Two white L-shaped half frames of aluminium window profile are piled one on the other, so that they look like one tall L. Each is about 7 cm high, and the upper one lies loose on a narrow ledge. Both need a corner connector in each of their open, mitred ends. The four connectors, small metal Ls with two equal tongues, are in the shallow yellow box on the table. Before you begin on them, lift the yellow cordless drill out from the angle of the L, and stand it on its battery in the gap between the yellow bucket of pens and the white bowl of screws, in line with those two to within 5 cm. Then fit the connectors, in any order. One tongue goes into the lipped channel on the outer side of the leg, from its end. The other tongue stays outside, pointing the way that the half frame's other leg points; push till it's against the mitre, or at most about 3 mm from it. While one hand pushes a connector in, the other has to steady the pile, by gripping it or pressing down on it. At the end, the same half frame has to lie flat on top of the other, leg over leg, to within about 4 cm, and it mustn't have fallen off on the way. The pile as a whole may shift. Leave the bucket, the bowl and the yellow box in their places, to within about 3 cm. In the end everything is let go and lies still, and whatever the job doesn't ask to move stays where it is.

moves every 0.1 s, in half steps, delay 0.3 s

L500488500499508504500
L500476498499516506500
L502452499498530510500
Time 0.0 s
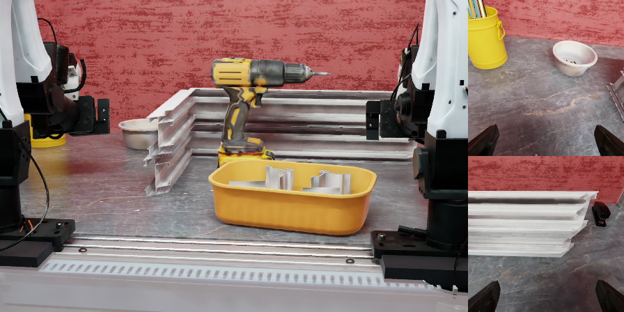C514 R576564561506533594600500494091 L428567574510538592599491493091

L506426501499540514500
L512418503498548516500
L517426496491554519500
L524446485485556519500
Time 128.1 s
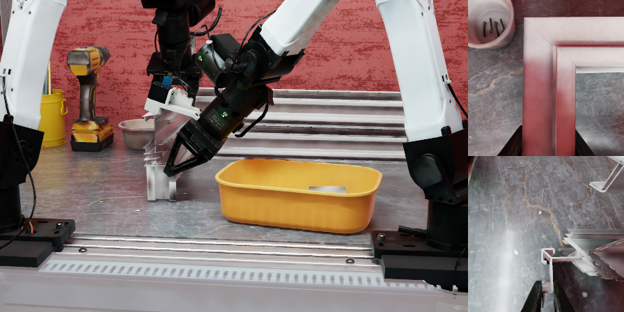C514 R474575522431572506511502599009 L475559579503590545599503488037

R491498512505506503492 L503504511
R490498506505504503492 L503504511
R491498504505504503492 L503504511
R490498498505504503492 L503504511
R489500493506504501492 L503504511
R490500489504506501492 L503504511
R492500492504506501492 L503504511
R489500493503506503492 L503502511
R489500493503504503492 L503504511
R489500493 L503504511
R489500493 L503504511
R491500494 L503502511
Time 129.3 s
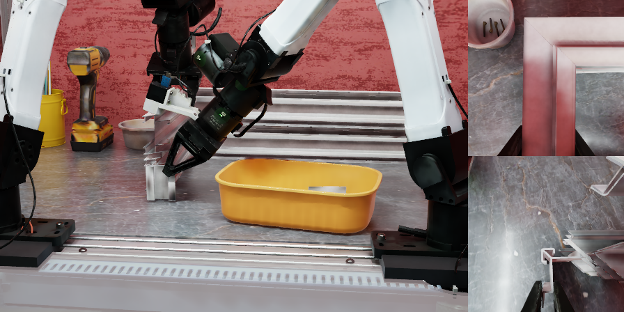C514 R473575522431572507512502599009 L475559579503590544599503488037

R491500494 L503504511
R491500494 L503504511
R491500494 L503504511
R491500494 L503504511
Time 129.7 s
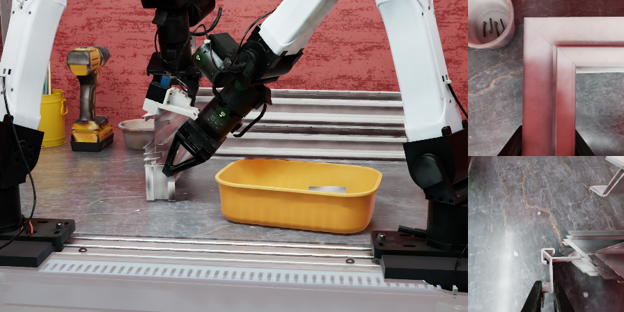C514 R473575522431572508513502599009 L475559579503590544599503488037

R491500494 L503504511
R491500494505500503492 L503504511
R491500494505500503492 L503504511
R491500494 L503504511
R491500494 L503504511
R491500494 L503504511
R493502488 L503504511
R496502483505498503492 L503504511
R494502482 L503504511
R493502480 L503504511
R493500480 L503504511
R496502481 L503504511
R499504479 L503504511
R499504477 L503504511
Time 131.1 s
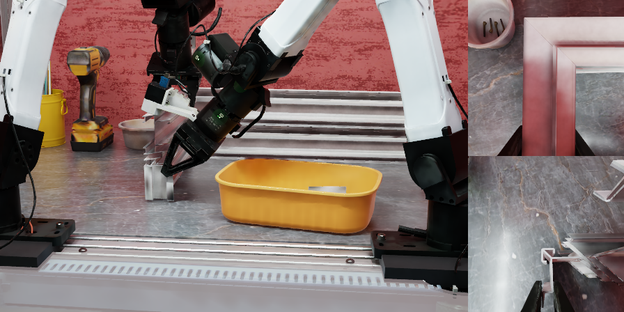C514 R472575522431572511514499599009 L475559579503590544599503488037

R499504477 L503504511
R499502479 L503504511
R500500484 L503502511
R499500485 L503504511
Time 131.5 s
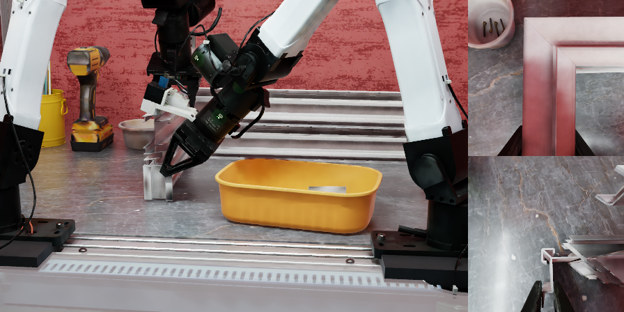C514 R472575522431571511514498599009 L475559579503590544599503488037

R499498485 L503504511
R499498485 L503504511
R501498488 L503504511
R501498488 L503504511
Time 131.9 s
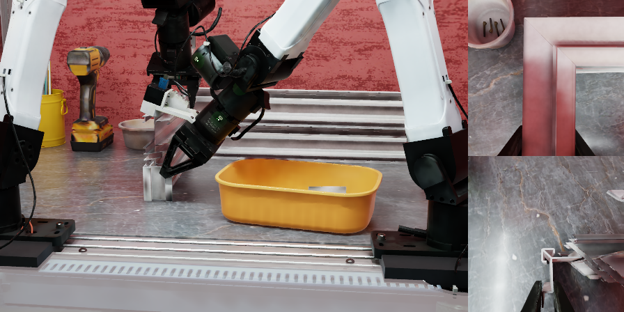C514 R472576522431571512514497599009 L475559579503590544599503488037

R500498490 L503504511
R501500494 L503504511
L503504511
L503504511
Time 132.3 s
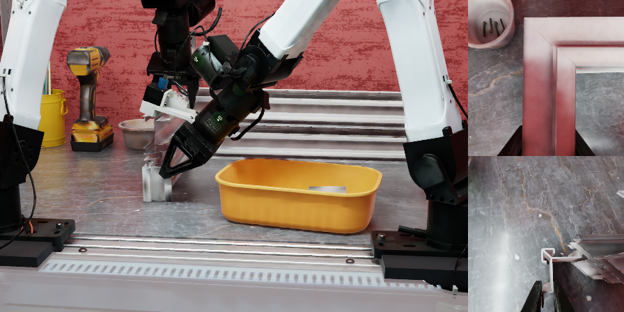C514 R472575521431571511514498599009 L475559579503590544599503488037

L503504511
R502500500 L503504511
R501500504 L503504511
R502500509 L503504511
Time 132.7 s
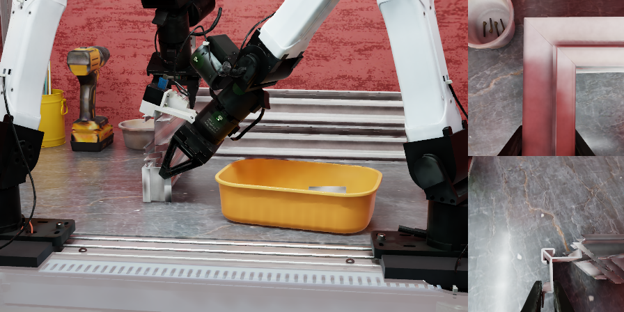C514 R472575520431571510513499599009 L475559579503590544599503488037

R503500513 L503504511
R502498519 L503504511
R503498523 L503504511
R504498528 L503504511
R502498533 L503504511
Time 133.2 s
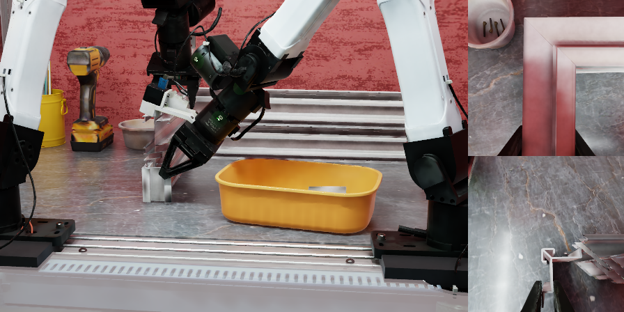C514 R472575520430571509512499599009 L475559579503590544599503488037

R502498535 L503504511
R500500541 L503502511
R501500548506506501492 L503502511
R500500551506506499492 L503504511
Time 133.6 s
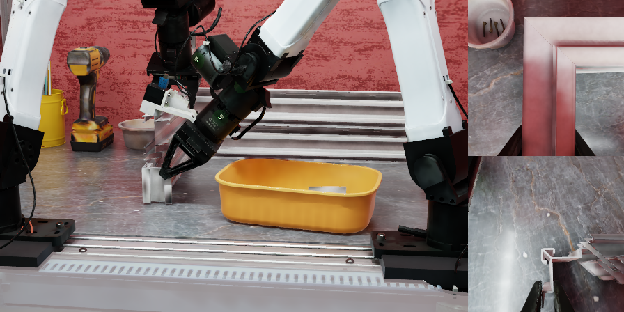C514 R472575519430571506510502600009 L475559579503590544599503488037

R499500547508506500492 L503504511
R498500543508506500492 L503504511
R497502538508506500492 L503504511
R497502538508506500492 L503502511
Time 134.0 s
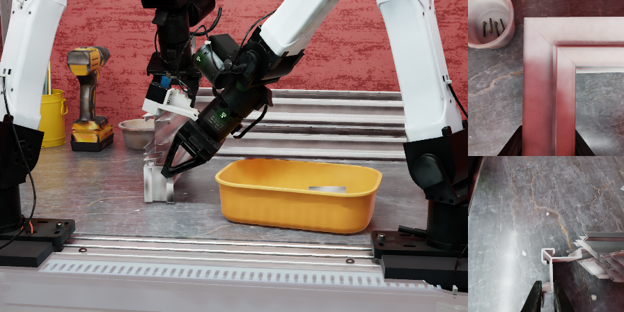C514 R473575520430571504509503600009 L475559579503590544599503488037

R497502538508508500492 L503504511
R496502540508508500492 L503504511
R498502534508508500492 L503504511
R500500527508506500492 L503504511
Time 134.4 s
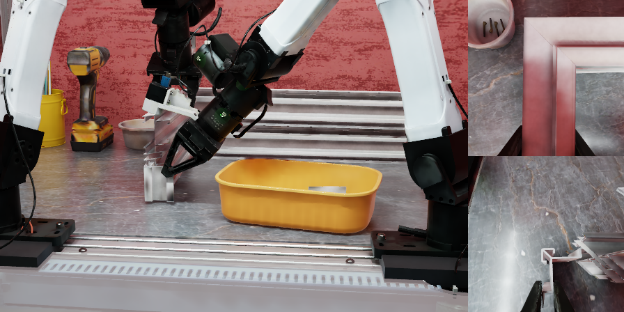C514 R473575520430572504508503600009 L475559579503590544599503488037

R500500516506504499492 L503502511
R499500512 L503504511
R498500508 L503504511
R499500504 L503502511
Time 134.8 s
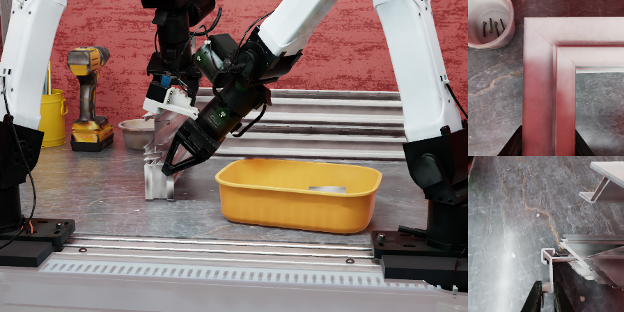C514 R473575523430571506510501599009 L475559579503590544599503488037

L503502511
L503502511
L503504511
R501498504 L503504511
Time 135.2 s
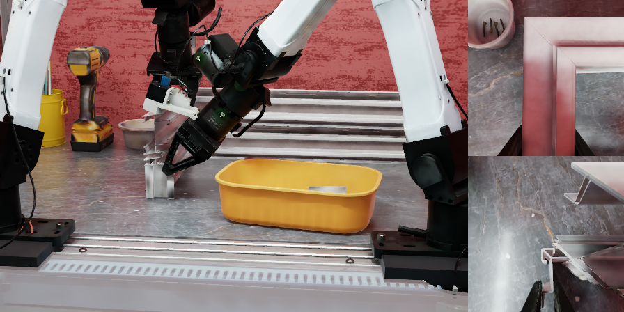C514 R473575525431572508512500599009 L475559579503590544599503488037

R502498507 L503504511
R505496514502500500492 L503504511
R506496518504502501492 L503504511
R503496511 L503504511
R502496511 L503504511
R501496513 L503504511
R501496513 L503502511
R502498511 L503504511
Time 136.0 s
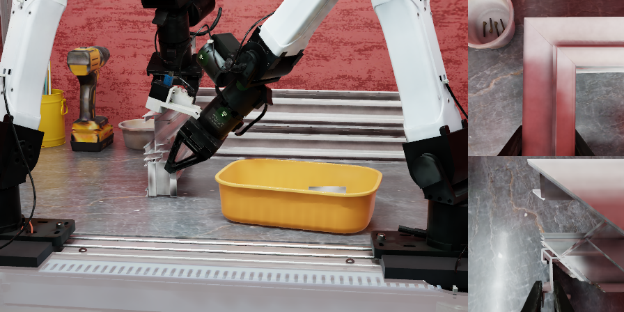C514 R473575528431571510513498599009 L475559579503590544599503488037

R501498515 L503504511
R501498515 L503504511
R501496513 L503504511
R502496509 L503504511
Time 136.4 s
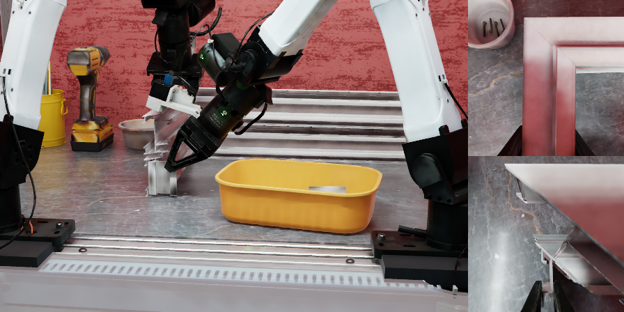C514 R473575529430571510512499599009 L475559579503590544599503488037

R502496511 L503502511
R502496511 L503504511
R502496511 L503504511
R502496509 L503504511
R502496509 L503504511
R502496509 L503504511
R502496509 L503504511
R500496508 L503504511
R500496508 L503504511
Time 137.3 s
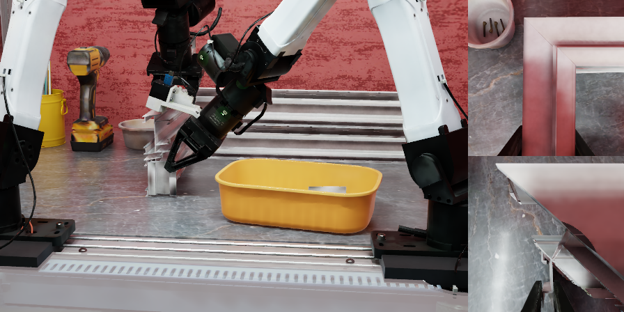C514 R473575529430571508511500599009 L475559579503590544599503488037

R500496508 L503502511
R501496506 L503504511
R501496506 L503504511
R501496506 L503504511
R501496506 L503504511
R501496506 L503502511
R501498504 L503502511
R500500500500500500492 L503504511
R500500500500500500514 L503504511
R500500500500500500514 L503502511
R500500500500500500511 L503504511
R497502489 L503504511
R497502489 L503504511
R497502489 L503504511
R505494489 L503504511
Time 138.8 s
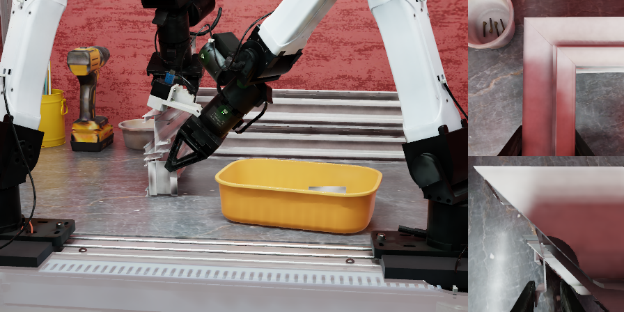C514 R473575531430571510512498599022 L475559579503590544599503488037

R513488489 L503504511
R526472486 L503504511
R539458485 L503504511
R550434481 L503504511
R555420478 L503504511
R553412469492498498509 L504504509
R542416453487492495509 L504504509
R527450449485490492505 L504504509
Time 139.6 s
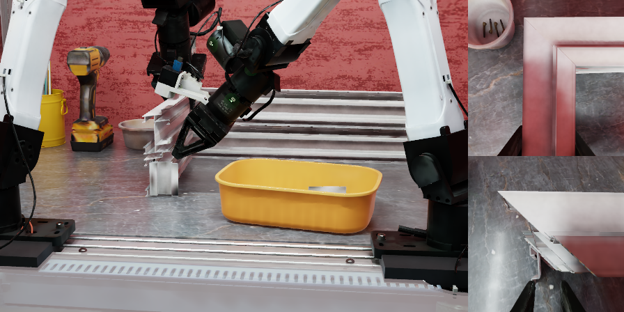C514 R478567533430570514514495599022 L475559579503589545599503488037

R518482449483490494500 L504504509
R515512448479490493500 L504502509
R512520449479490493500 L504504509
R509516455483490496500 L502504509
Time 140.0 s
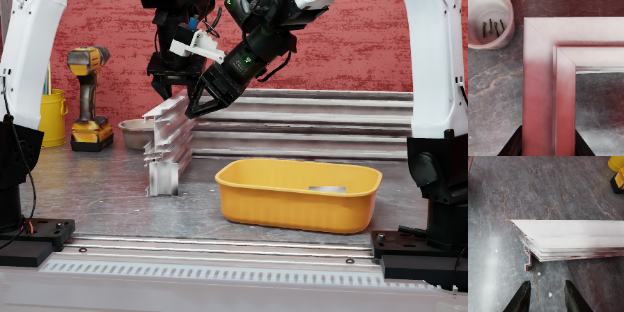C514 R482552535429568518516491598031 L475559579503589545599503488037

R504512456484490496500 L504504509
R503510462486492499500 L504504509
R503506470490494500500 L504504509
R503504478494496501500 L504504509
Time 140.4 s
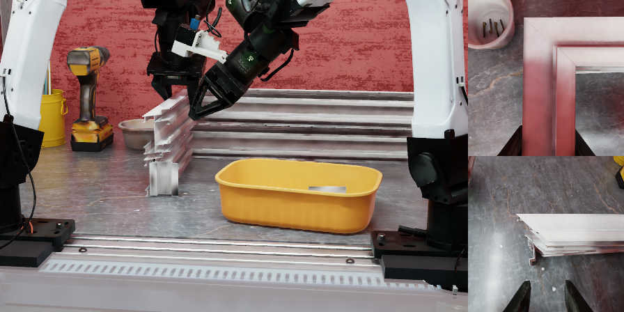C514 R484553533430570515515494599031 L475559579503589545599503488037

R501504486 L504504509
R499504494 L504504509
R499504498 L504504509
L504504509
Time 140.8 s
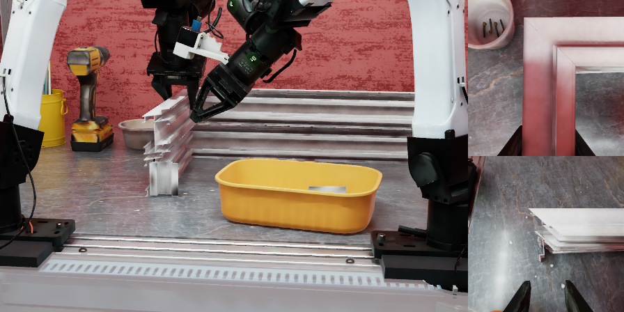C514 R485554530430571510513498599031 L475559579503589545599503488037

L504504509
L504504509
L504502509
L502504509
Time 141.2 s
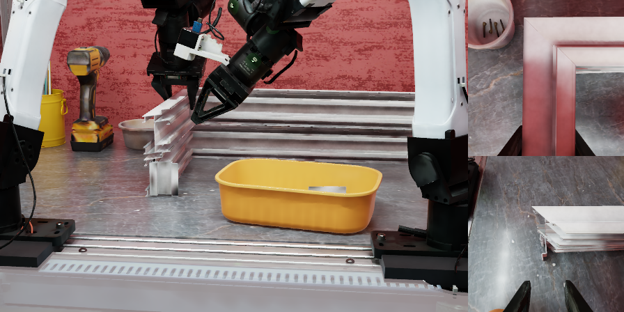C514 R485554529430571510513499599031 L475559579503589545599503488037

L504504509
L504504509
L504504509
R503500503498504500500 L504504509
R508500502492508498500 L504504509
R514502501486514499500 L504504509
R521502499480522497500 L504504509
R530502497474528498500 L504504509
R536504494468534496500 L503502511
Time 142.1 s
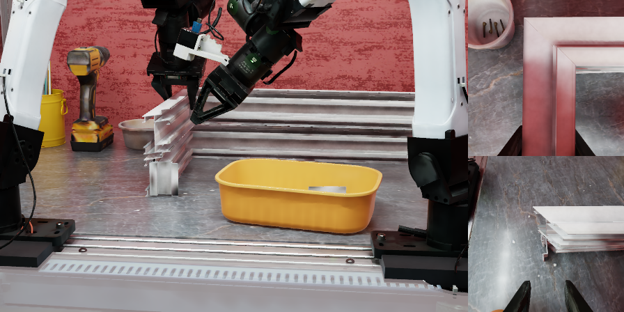C514 R485554529430571509514500599031 L475559579503589545599503488037

R543506494464538495500 L504504509
R548508495460544496500 L504502509
R553510494456550496500 L504504509
R556510491452554495500 L502504509
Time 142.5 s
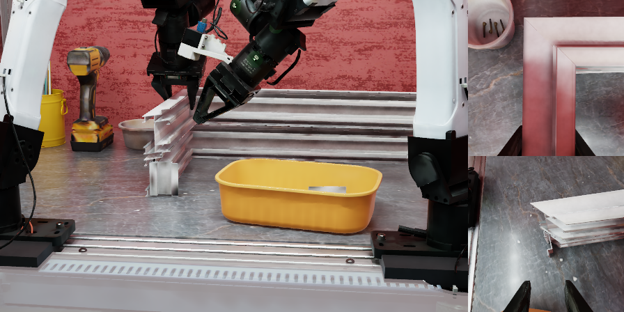C514 R487554527431572509524511597031 L475559579503589545599503488037

R558510489448558494500 L504504509
R561512488446562493500 L504504509
R563516486444566495500 L504504509
R566516483442570494500 L504504509
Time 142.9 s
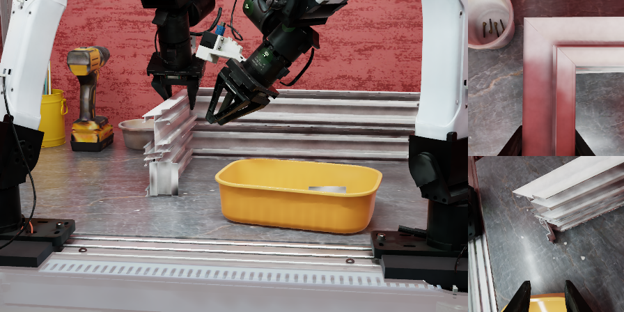C514 R493555526434574509544529585031 L475559579503589545599503488037

R566516481440572494500 L502504509
R566516481440574494500 L502504509
R565516477440576494500 L504504509
R566520475438578493500 L504504509
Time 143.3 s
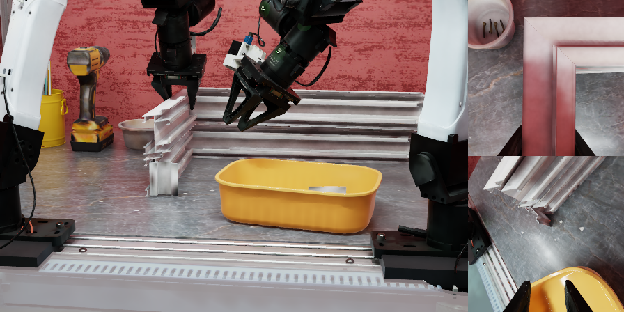C514 R501556523437577509566547558031 L475559579503589545599503488037

R566520473438580491500 L504504509
R566520473438580491500 L504504509
R565520468438580491500 L504504509
R566522466440580492500 L504504509
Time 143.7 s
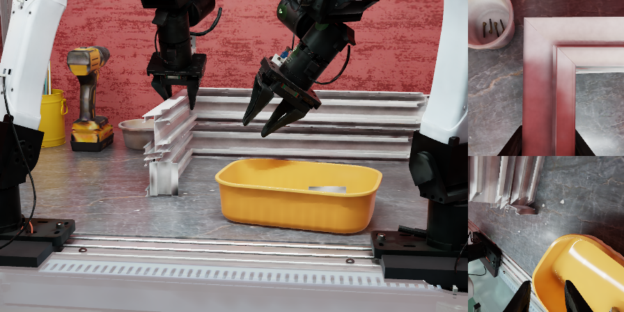C514 R509557519441580508580557517031 L475559579503589545599503488037

R564522464440580492500 L504504509
R562522464443580490500 L504504509
R558520465443578490500 L504504509
R556520464445576489500 L504504509
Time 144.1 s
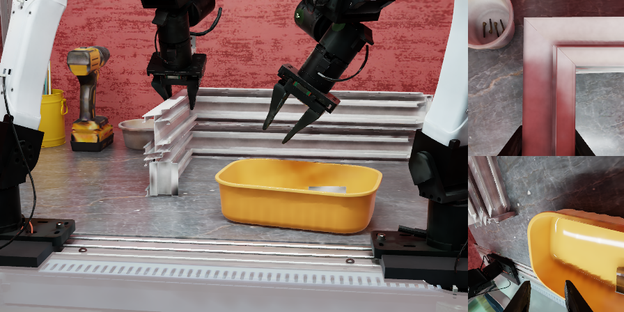C514 R517559515445583507579555472031 L475559579503589545599503488037

R556522464447576489500 L504504509
R554522462449572490500 L502504509
R552522463451570488500 L502504509
R548520464453566489500 L504504509
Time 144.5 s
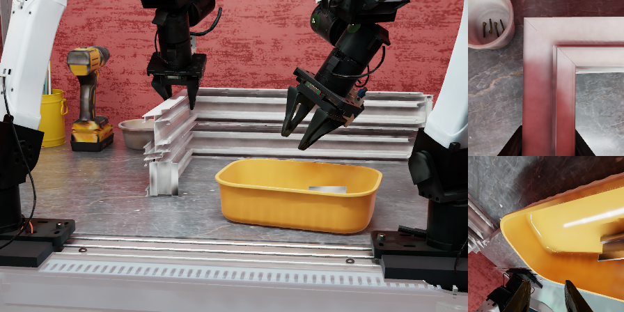C514 R524560510448585505562542434031 L475559579503589545599503488037

R544520463455562489500 L504502509
R543520465460556488500 L504504509
R539518466462552489500 L504504509
R536516470465546490500 L504504509
